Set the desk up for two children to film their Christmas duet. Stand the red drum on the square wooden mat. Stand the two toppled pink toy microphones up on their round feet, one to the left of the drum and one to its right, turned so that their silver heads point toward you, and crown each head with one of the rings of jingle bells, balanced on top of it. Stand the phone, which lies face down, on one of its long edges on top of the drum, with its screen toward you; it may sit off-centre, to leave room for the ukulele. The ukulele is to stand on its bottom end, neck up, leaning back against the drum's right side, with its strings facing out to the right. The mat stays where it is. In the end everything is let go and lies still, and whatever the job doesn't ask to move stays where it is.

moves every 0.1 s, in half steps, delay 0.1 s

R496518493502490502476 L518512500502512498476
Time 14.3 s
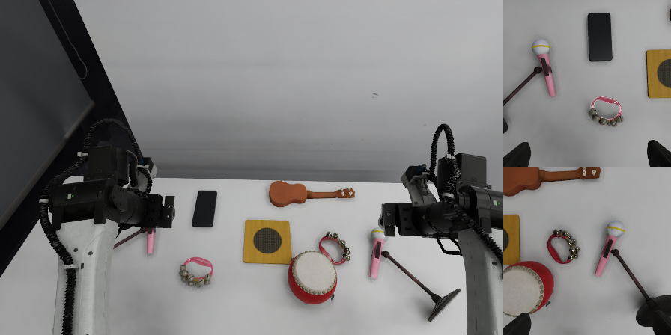C547 R588634331503590544600499495094 L441633336505588547600497496094

R493538485505480503476 L535526501503526495476
R487558476509464504486 L555536501506540491487
R483556477520454506500 L572530504514552489500
R482528491524460505500 L558508506518542490500
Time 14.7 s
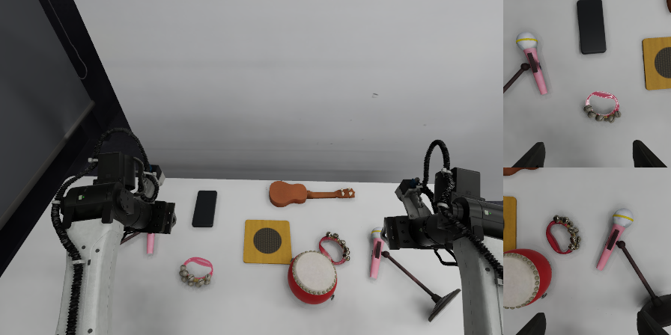C547 R587643327498592540600501502070 L445641335511590542599494487070

R477528497526456507500 L559504508520544490500
R475536499526450507500 L563508510522546487500
R478534494522458508500 L557508507518540490500
R476536491524456507500 L560510506518544488500
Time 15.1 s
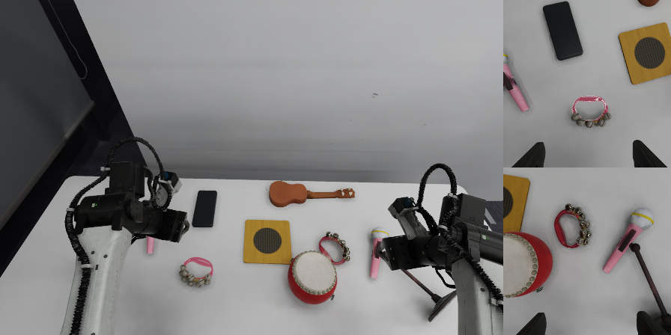C547 R586653323487589543598505519070 L452646335523588542594489469070

R473540489526454509500 L563508508520546488500
R473538487524458507500 L558508504518542488500
R471540486524456509500 L560510504518542488500
R471542486526454509500 L562508506520544488500
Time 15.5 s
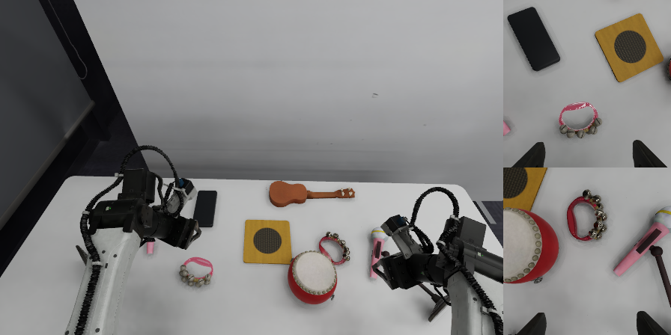C547 R584662318476587543593508536070 L459651335535585539587486453070

R472542483525458511500 L560508504518542488500
R467546480525456511500 L562510504518544486500
R465548481527454513500 L564514503517546484500
R465544481525458513500 L560516504515544485500
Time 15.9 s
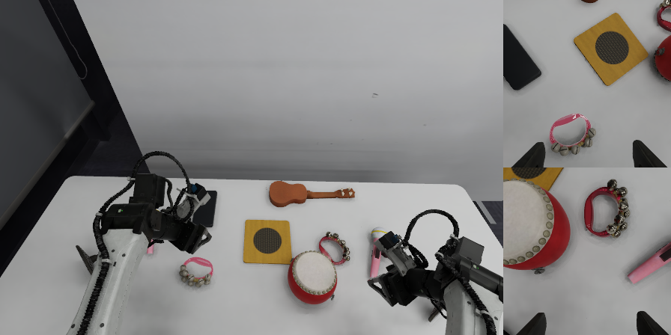C547 R581672314464583543585510552070 L466655335545582536577485437070

R458548484528456515500 L566524503513548485500
R451550488532454518500 L573528506513552483500
R458534492528464517500 L560520502511542485500
R453530497532466518500 L562522502513544485500
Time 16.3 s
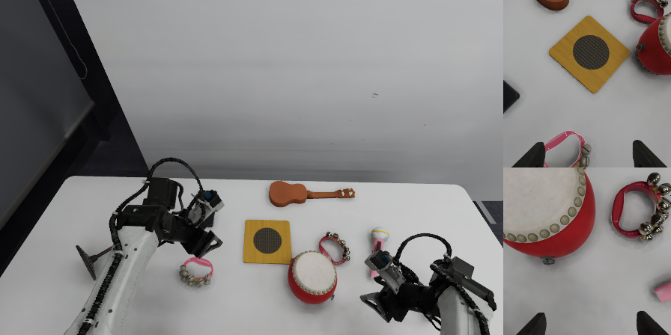C547 R576683309451578540573511568070 L474661336555579528562484423070

R447528503539464519500 L566524501515548483500
R436544505535464521500 L576532501512556481500
R433550512533468520500 L577536499511556482500
R447534519529478514500 L561522498511546482500
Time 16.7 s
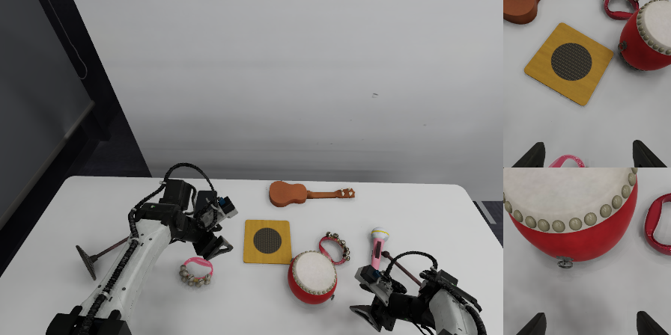C547 R569691307440570538560508580070 L483667336563575517543484411070

R458526525525488511500 L564522495512546481500
R468522531520496510500 L568526494512550479500
R474512524515500511500 L580536492512558479500
R481500518509504514500 L582540491512560477500
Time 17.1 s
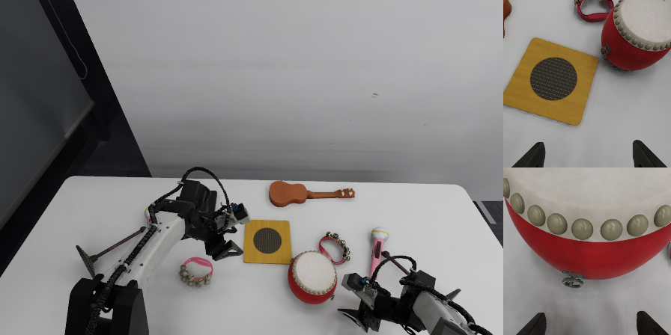C547 R564699308435567537551501586070 L491673336570572505522485404070

R489488515507506513500 L581532496514560477500
R487488507503504516500 L582522502515560474500
R484488501501504516500 L583516506517560472500
R481488498499502516500 L582518500515560472500
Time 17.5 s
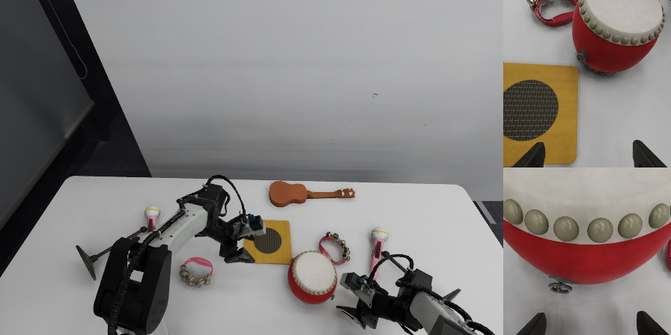C547 R564699311436566540552497586070 L502683336572568486493487401070

R483488497499502515500 L578522494511558473500
R487490498498502511500 L575524487507558474500
R491494496497500507500 L565526477502550479500
R493498495 L553524469496538482500
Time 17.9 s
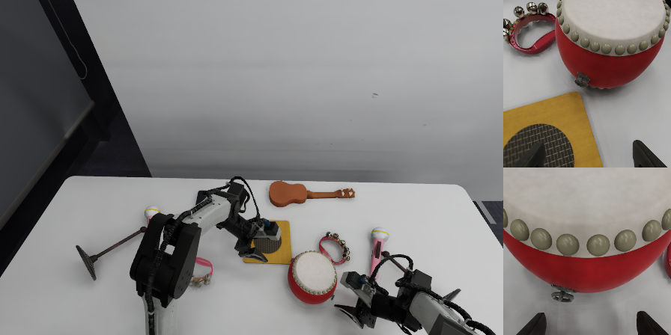C547 R563698311434562542553499585070 L514690339572564472465498407070

R495500495 L542518465493528487500
R497500495 L535510470491522487500
R499500494 L526502478490516490500
R499502494 L522502479488510490500
